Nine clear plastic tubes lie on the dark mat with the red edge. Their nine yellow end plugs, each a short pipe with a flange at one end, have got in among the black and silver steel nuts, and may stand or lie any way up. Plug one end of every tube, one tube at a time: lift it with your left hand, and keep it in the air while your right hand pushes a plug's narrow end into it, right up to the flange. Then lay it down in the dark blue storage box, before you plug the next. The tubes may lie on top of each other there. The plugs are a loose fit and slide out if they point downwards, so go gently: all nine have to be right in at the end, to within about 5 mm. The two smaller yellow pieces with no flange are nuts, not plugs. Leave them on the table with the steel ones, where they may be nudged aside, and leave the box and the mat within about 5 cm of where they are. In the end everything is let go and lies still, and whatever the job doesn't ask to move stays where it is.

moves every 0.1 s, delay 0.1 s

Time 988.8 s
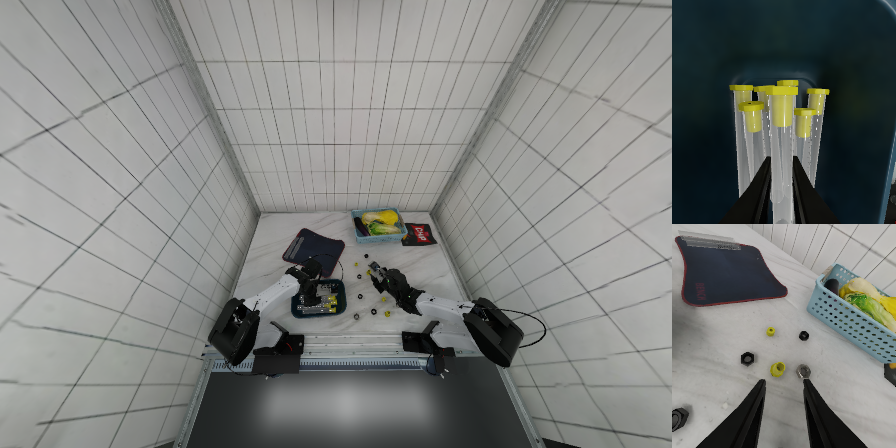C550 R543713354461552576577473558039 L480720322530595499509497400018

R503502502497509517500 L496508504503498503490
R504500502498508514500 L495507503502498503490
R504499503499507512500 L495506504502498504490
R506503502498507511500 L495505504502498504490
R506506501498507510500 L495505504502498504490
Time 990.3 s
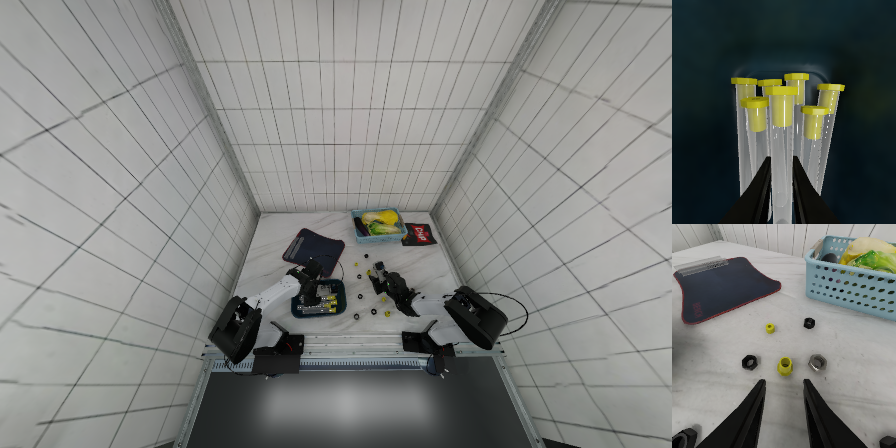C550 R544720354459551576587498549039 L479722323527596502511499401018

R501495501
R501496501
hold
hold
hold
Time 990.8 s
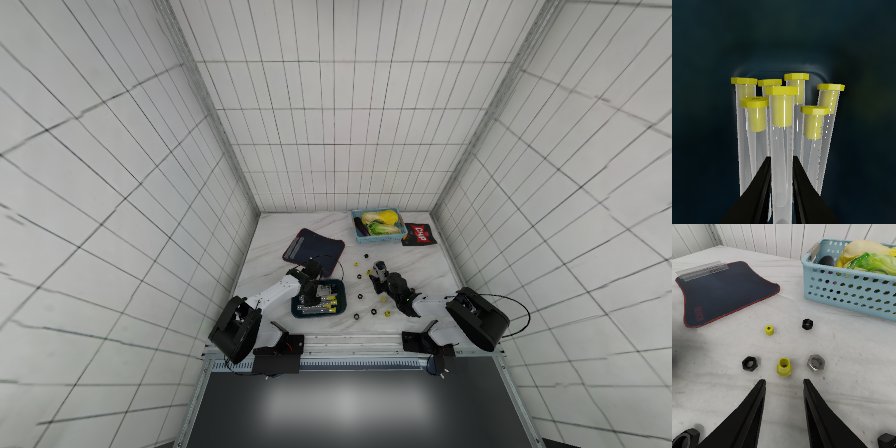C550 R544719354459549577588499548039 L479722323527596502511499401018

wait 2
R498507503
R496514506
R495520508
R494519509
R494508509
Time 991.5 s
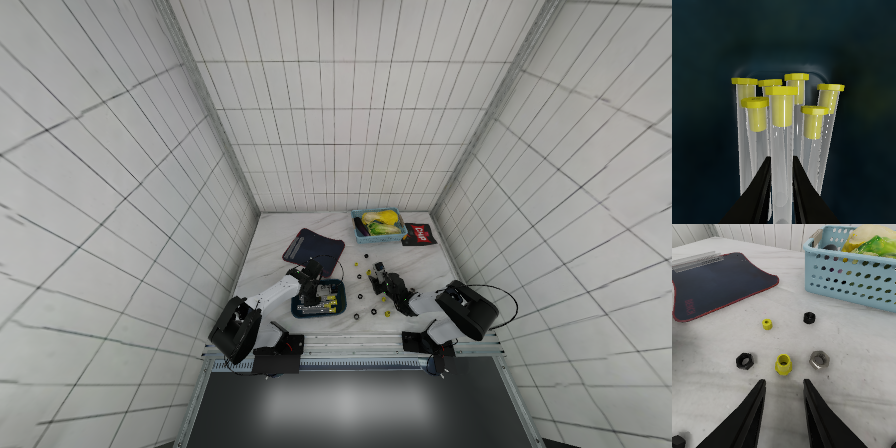C550 R544724355460552576588499547039 L479722323527596502511499401018

R492501512504499502500
R491498513504499502500
R491499514503499502500
R491498512
R491499512
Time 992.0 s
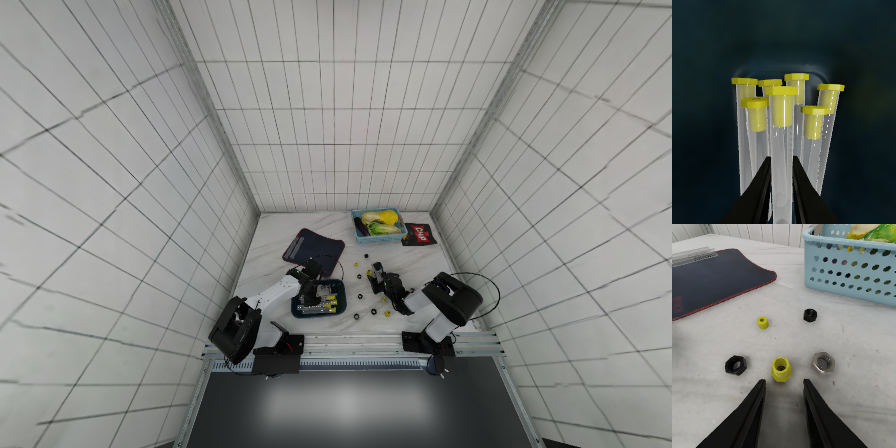C550 R543727357460551577589499546039 L479722323527596502511499401018

R491501511
R491503512
R492502510
R493500507
R495499505
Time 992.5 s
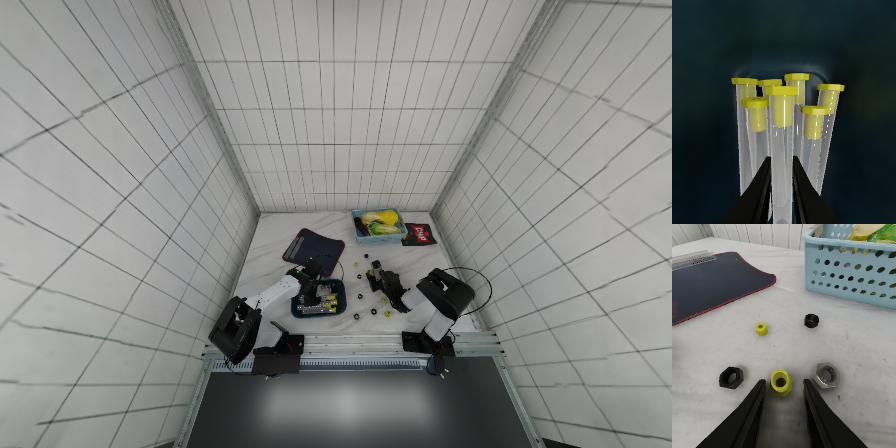C550 R541728360460550577589500546039 L479722323527596502511499401018

R495500505
R495500505
R495500505
R496500503
R498501501
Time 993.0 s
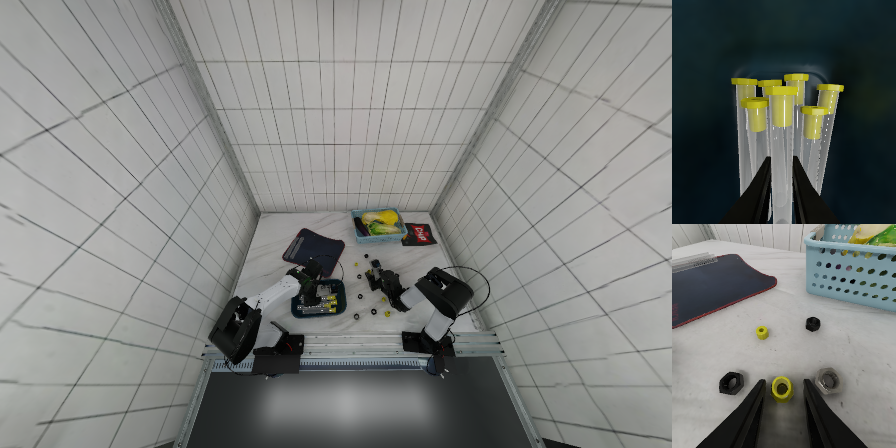C550 R540728361459549577588500547039 L479722323527596502511499401018

hold
hold
hold
hold
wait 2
R499500500500500500469 L500500500500500500514
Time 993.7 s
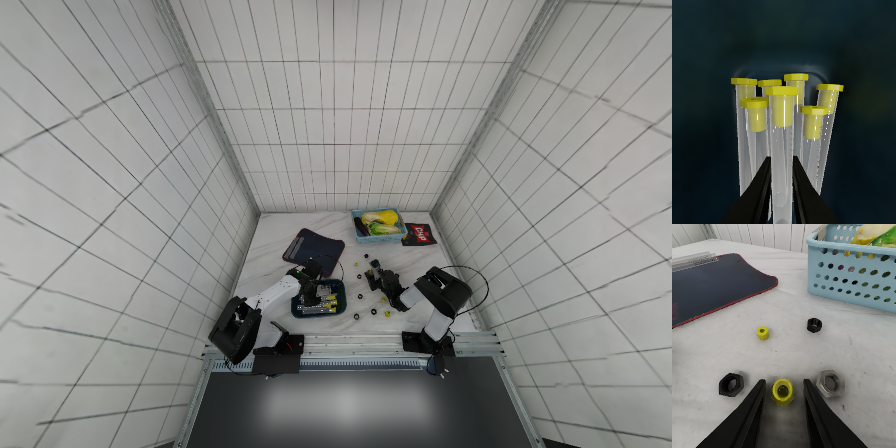C550 R540728361459549577588499547038 L479722323527596502511499401018

R498500500500500500469 L500500500500500500506
R499500499500500500485 L499490500
R501501499499500499495 L498481500
R501497499499501499495 L498472501
R501492499499500499495 L499466504
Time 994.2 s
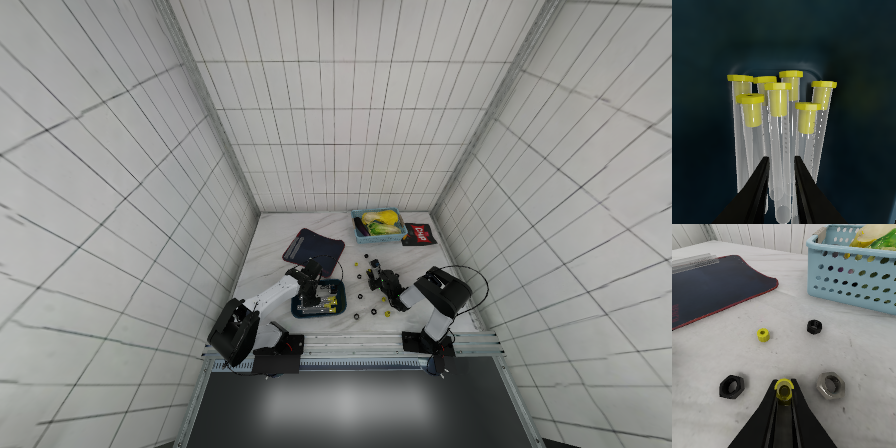C550 R540728362459549577588499547013 L478720322526596501511498401024

R501490499496499496490 L496461506501496500500
R501489498493497493490 L492458507500492500500
R501493498492496492490 L491463507499491501500
R503499494488494489490 L487466513499487501500
R506506491484493486490 L483469518498485502500
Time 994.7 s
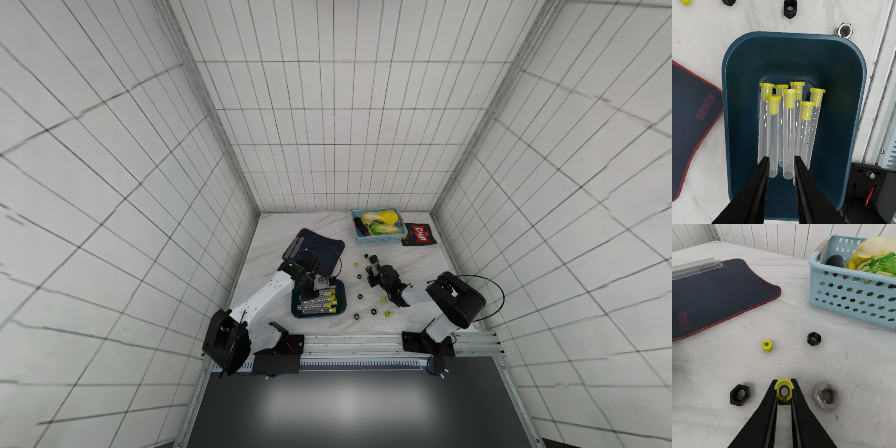C550 R538722363459552575587497550013 L478705325528596505516501401024

R506507490485494486490 L483474519498485502500
R505504489484493486490 L482479526499485502500
R506506487483493484490 L479484531498484502500
R507505488484494486490 L480488530498486502500
R508502487485493486490 L481490535499486502500
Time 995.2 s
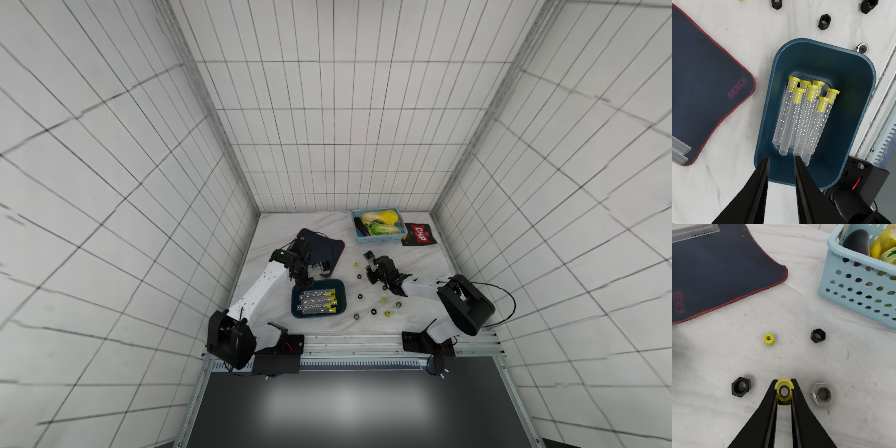C550 R538721363462568563582493557013 L471696333527596509534499406024

R509502485484493485490 L481493537500485501500
R508501486485493487490 L482495535500486501500
R507500486485493486490 L481497538501485501500
R509504483483493485490 L481498542502485501500
R510508482483494485490 L482499540502486502500
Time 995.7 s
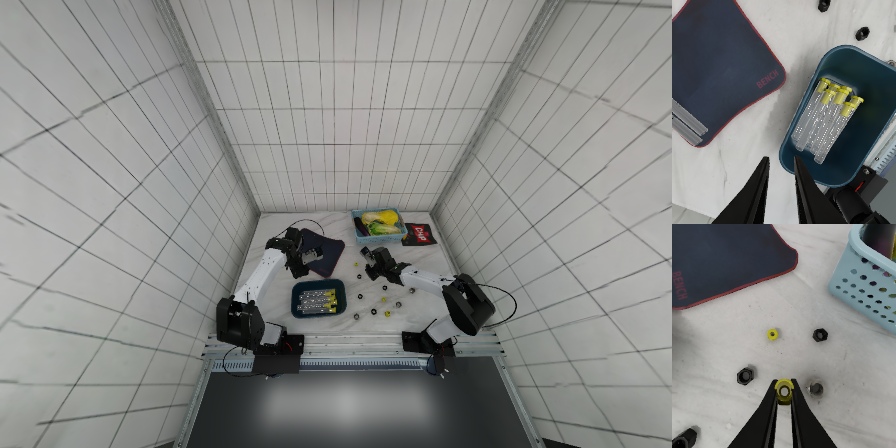C550 R538718363468580551576489564013 L465694345525596511550497413024

R510511480482493485490 L481502543503485502500
R510514478481493484490 L480503545503484502500
R509513479483493485490 L480503543503485502500
R509513480483493485490 L479506546503484503500
R510513480482493484490 L478508547503483503500
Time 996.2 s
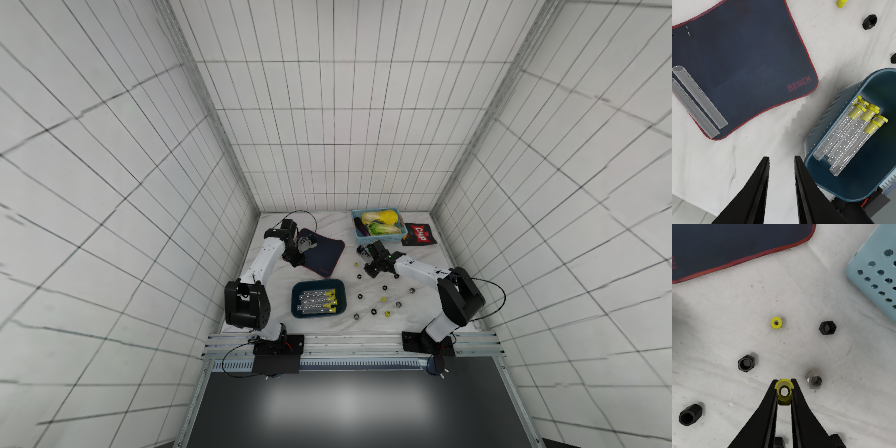C550 R538719362478591536570489571013 L459696358523596515564496423024

R509512482484493486490 L480507543503484503500
R509512481483492485490 L478510544503483503500
R510511480483492484490 L477511546503482503500
R509510481484493485490 L479510543504484503500
R509510481484492484490 L478514544504483503500
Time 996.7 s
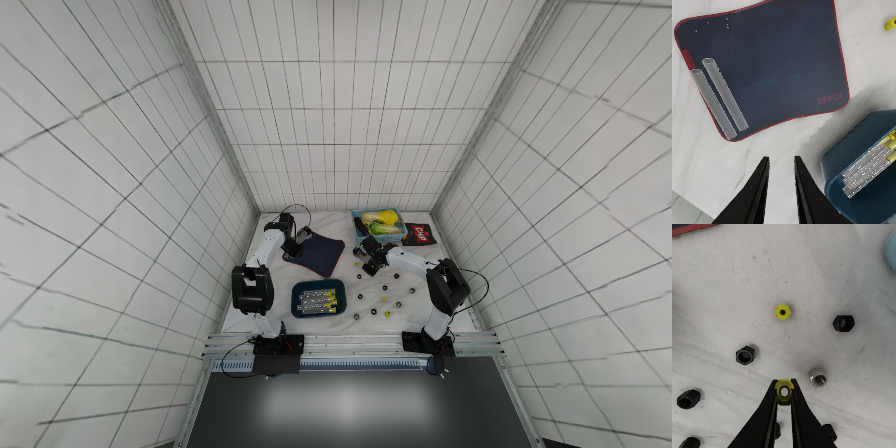C550 R538721361489597521563491577013 L453700371519596518577496436024

R511510479482492483490 L478516545503482503500
R511509481484493484490 L479515542503484503500
R512508480483492483490 L479519544503483503500
R514507478482492483490 L480521541503482503500
R513506480483492484490 L481520540504483503500
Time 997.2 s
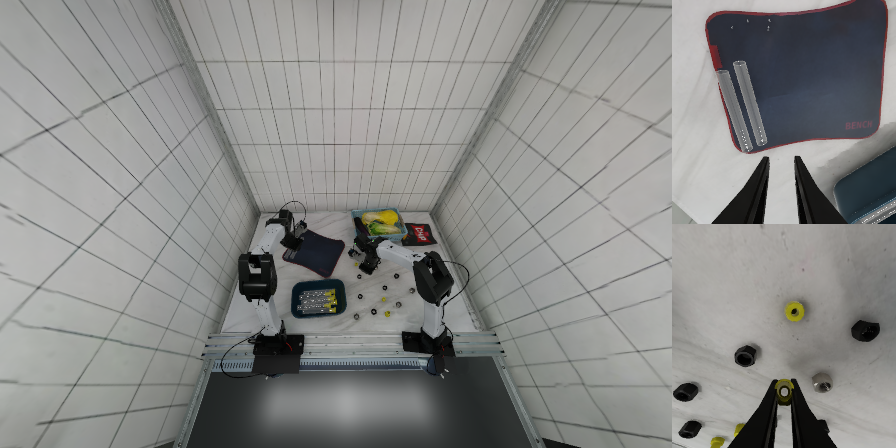C550 R538724361500600507555494583013 L449707383516597520587496451024

R514506479485494485490 L482520535504485504500
R514505479486495486490 L484518530504487504500
R513503480488495488490 L486515527504489504500
R512502481489496489490 L487514524503491503500
R512501482490496490490 L487512522503492503500
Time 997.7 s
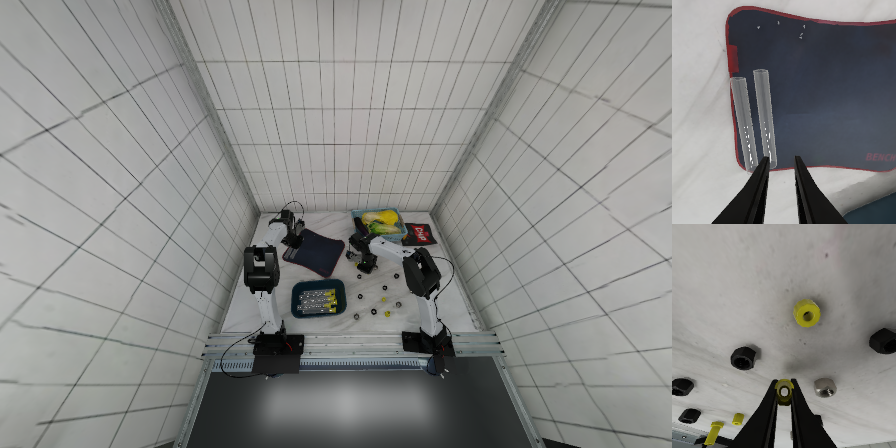C550 R538727360510599497550497587013 L446715391512597522593497462024

R511501483490497491490 L488510521503493503500
R511501483491497492490 L488509519503494503500
R511503483492497492490 L488507517503495503500
R511504483492498493490 L488505514503496504500
R510505484493498493490 L488504513503496504500
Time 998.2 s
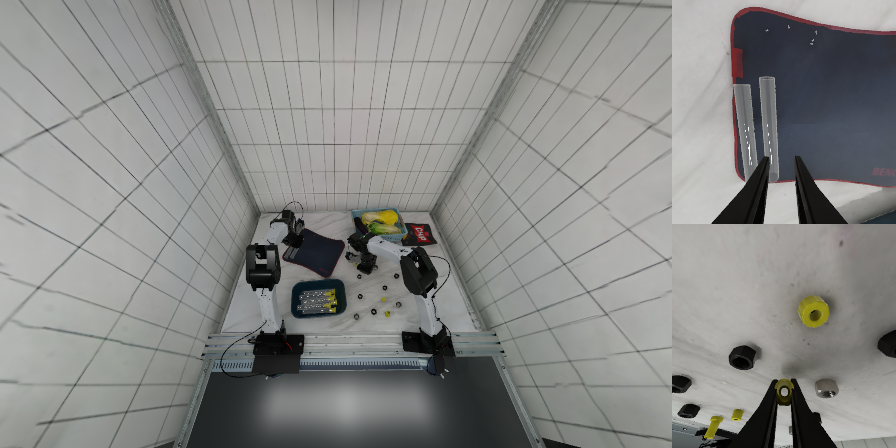C550 R539727359514599494548498588013 L446717394511597523594497466024

R510506484493498493490 L489504512502496504500
R510504484493498494490 L489504512502496503500
R509503485494498494490 L489504511502497503500
R509503485494498494490 L491504509502497503500
R509503485494499494490 L493502506501498502500
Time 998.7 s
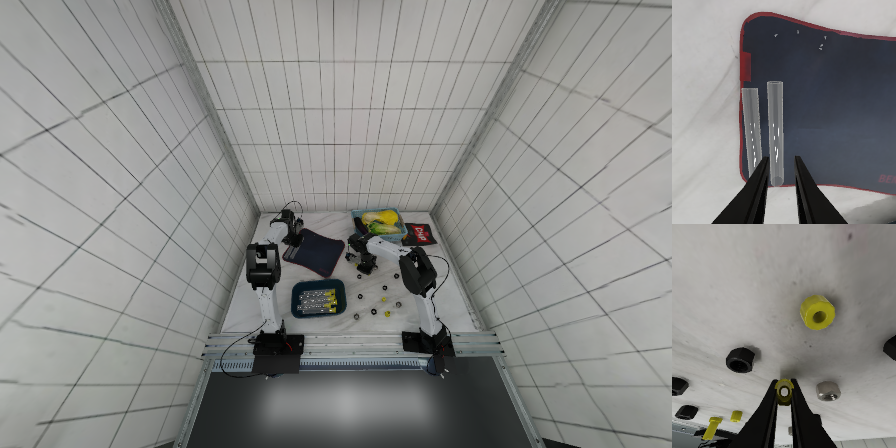C550 R539728359514599494548499588013 L444718396509596525595499468024

R509503484494499494490 L497500504
R509502485494499495490 L499499502
R509502487495499495490
R507501491496500497490
R505501495498500498490
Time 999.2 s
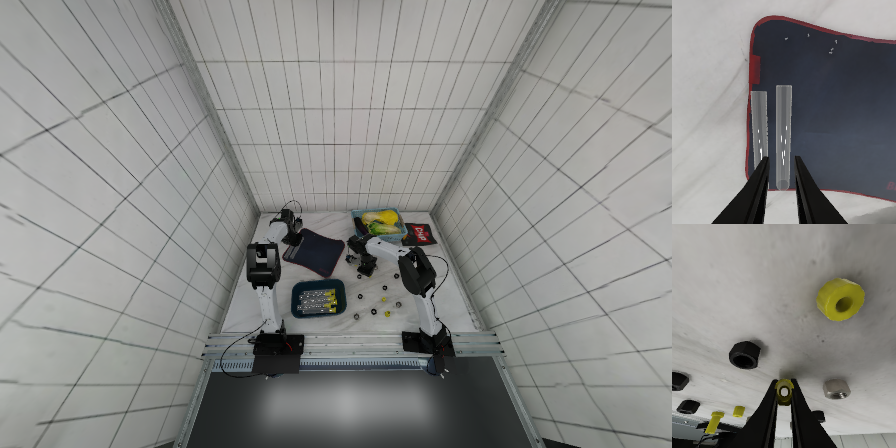C550 R540729356518598490547500588013 L443718397507596526595501470024

R502501498
hold
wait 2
R500500500500500500525
R500499500500500500525
R500499500500500500519
